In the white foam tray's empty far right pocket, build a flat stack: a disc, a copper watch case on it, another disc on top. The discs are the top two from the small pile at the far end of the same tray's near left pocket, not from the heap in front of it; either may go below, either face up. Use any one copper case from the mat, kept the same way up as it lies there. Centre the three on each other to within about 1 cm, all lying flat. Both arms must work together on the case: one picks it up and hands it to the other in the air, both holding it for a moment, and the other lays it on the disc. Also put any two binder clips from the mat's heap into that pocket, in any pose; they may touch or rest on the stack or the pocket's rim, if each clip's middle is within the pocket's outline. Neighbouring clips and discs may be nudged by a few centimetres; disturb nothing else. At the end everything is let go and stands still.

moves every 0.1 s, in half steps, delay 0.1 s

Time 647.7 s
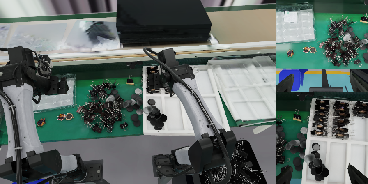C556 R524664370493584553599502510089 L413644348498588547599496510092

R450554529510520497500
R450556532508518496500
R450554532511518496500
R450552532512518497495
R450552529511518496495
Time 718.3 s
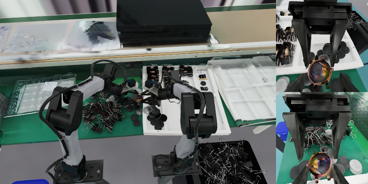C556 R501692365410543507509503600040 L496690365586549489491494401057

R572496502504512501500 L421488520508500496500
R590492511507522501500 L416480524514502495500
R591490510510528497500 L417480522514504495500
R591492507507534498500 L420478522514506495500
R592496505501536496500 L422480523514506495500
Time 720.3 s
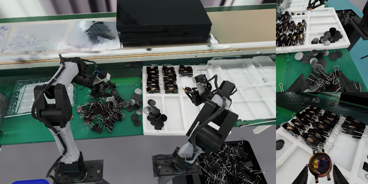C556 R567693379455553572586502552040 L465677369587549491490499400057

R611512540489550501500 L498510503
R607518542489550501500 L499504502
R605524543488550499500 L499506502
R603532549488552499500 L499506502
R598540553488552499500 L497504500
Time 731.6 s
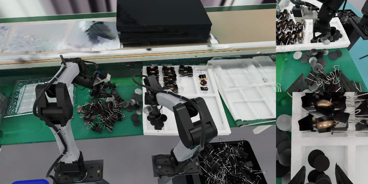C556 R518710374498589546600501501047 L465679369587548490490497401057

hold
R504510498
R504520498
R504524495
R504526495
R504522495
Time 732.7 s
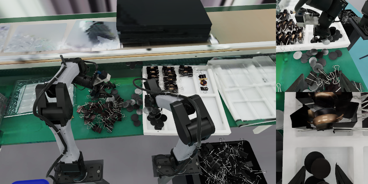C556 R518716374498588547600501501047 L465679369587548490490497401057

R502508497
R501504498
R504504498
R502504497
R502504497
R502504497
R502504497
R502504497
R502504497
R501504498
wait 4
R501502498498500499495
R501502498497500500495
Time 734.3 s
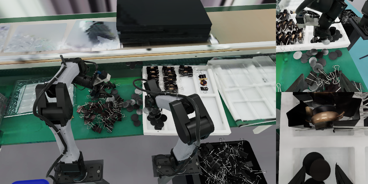C556 R518717374499588547600501501046 L465679369587548490490497401057

R501502498497500500490
R501500498498500499490
R500500500500500500490
R500498500500500500490
R501498498500500500490
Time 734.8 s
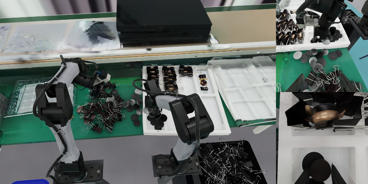C556 R519718374499588547600501501034 L465679369587548490490497401057

R501498498499500502495
R500498500499500502495
R500494500500500500495
R500490500499500502505
R500464503
R499440507
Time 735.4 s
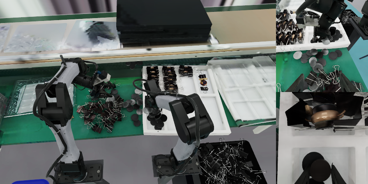C556 R519718373499589546600500501034 L465679369587548490490497401057

R509414517
R515392537512500507500
R533390548517500508500
R551400549517500508500
R564420545514500508500
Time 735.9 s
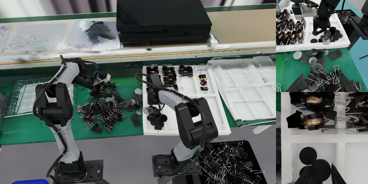C556 R524708374502591542600497501034 L465679369587548490490497401057

R569432541514496508500
R572440541514494508500
R572446538514492508500
R572448538514492508500
R571450539514492508500
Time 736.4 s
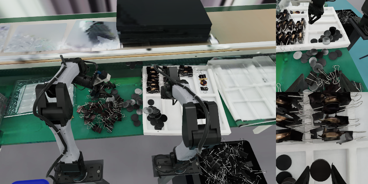C556 R541704378503590543600498498034 L465679369587548490490497401057

R572454541515492507500
R573462539512492507500
R576468539511492506500
R577468541511492506500
R578466540512492504500
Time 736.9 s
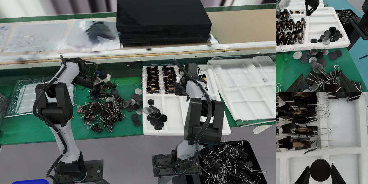C556 R559701383502589546600499498034 L465679369587548490490497401057

R577466537512492504500
R577468537512492504500
R579470538511492506500
R579474541511492506500
R580476544512492504500
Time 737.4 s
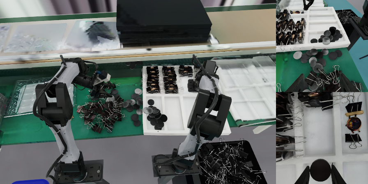C556 R576701388501588547600500498034 L465679369587548490490497401057

R576482549512492504500
R574488552512494504500
R561496555512494504500
R548500552512496504500
R538496549512496504500
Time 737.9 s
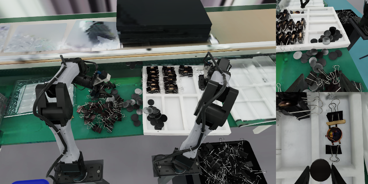C556 R591705395500588547600501500034 L465679369587548490490497401057

R528484539513498503500
R525480537513498503500
R522480537513498503500
R522484537513500503500
R520486533512500501500
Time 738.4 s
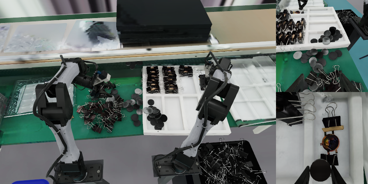C556 R594709400498588548600501501034 L465679369587548490490497401057

R518484529512500501500
R518480532512500501500
R518480532512500501500
R518482532512500501500
R515480527512500501500
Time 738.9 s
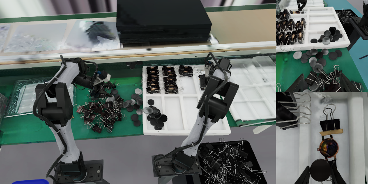C556 R595711403499588548600501501034 L465679369587548490490497401057

R513476523510500503500
R511472521510500503500
R511470521512500501500
R511472519510500503500
R511474519510500503500
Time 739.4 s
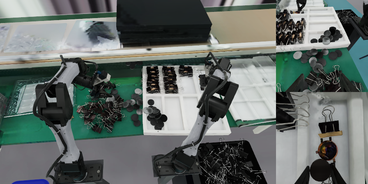C556 R596712404499588548600501501034 L465679369587548490490497401057

R511472519510500503500
R511472519510500503500
R511472519510500503500
R509474517510500503500
R509474517510500503500
R509478512509500502500
R509480512508502503500
R509480512508502503500
R509480512509502502500
R509480512508502503500
R510480510508502503500
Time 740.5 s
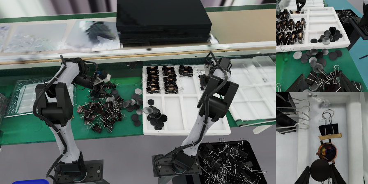C556 R596711405498587550600501502034 L465679369587548490490497401057

R508482509506502502500
R508482509506502502500
R508482509506502502500
R508482509506502502500
R508482509506502502500
R508484506506502502500
R505490504
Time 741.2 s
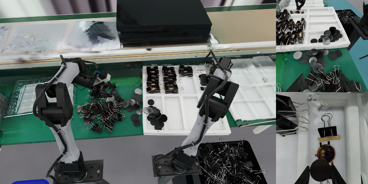C556 R596710406499586551600501502034 L465679369587548490490497401057

R503492502
R500494503
R500494503
R506500512
R510506520
R512510524
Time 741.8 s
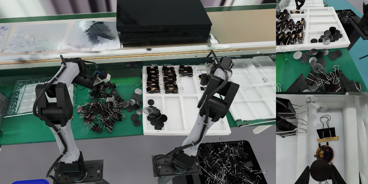C556 R597709407498585552600501502034 L465679369587548490490497401057

R508516519
R506514515
R505512514
R505508514
R504510511
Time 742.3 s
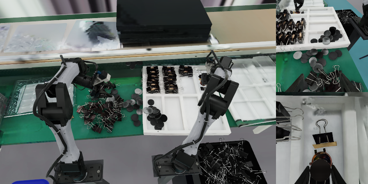C556 R599713410498586552600501502034 L465679369587548490490497401057

R503512510
R502510507
R501506506
R499502504
R499500504
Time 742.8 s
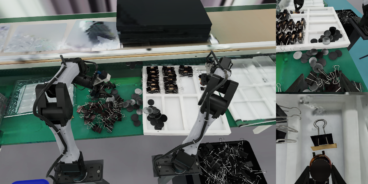C556 R599714410498586552600501502034 L465679369587548490490497401057

R499500504
R499500504
hold
hold
hold
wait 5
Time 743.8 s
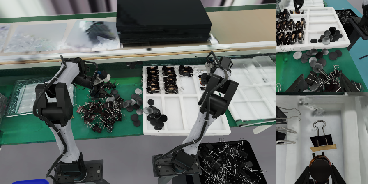C556 R599714411498585552600501501034 L465679369587548490490497401057

hold
hold
R500500500500498500529
R500500500500498500529
R500500500500500500516
hold
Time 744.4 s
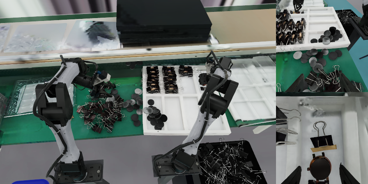C556 R599714411498585552600502501062 L465679369587548490490497401057

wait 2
R498484483
R497466465
R493446444
R492426428
R495408428
R492408428505496496500
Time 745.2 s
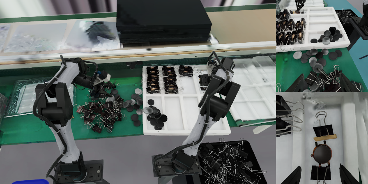C556 R599709404498586551600503500062 L465679369587548490490497401057

R489418426
R487426422
R488448443
R491468465
R490488477
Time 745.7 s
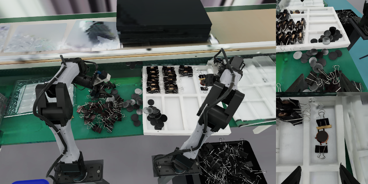C556 R598695394498584553600502500062 L465679369587548490490497401057

R490498477
R490498477
R490496477
R492496478
R492496478
R492496478
R492496478
R492496478
R492496478
R492496478
R495492484
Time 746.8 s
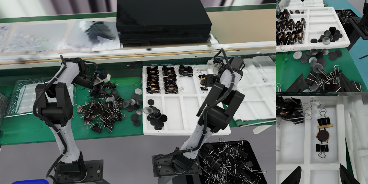C556 R598695393497585553600502501062 L465679369587548490490497401057

R497488490
R498492496
hold
R498504499
R498504499
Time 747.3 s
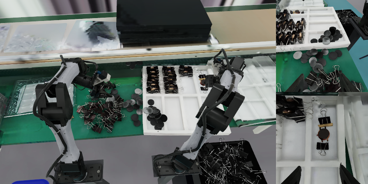C556 R597694392498585553600501502062 L465679369587548490490497401057

R498504499
R498504499
R498504499
R498504499
hold
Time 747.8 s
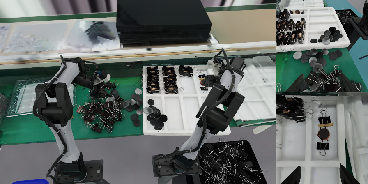C556 R597694392498585553600501502062 L465679369587548490490497401057

hold
hold
hold
hold
hold
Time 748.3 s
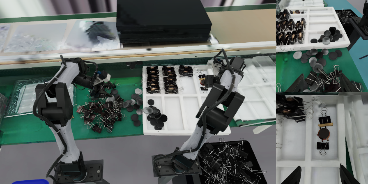C556 R597694391498585553600502502062 L465679369587548490490497401057

done
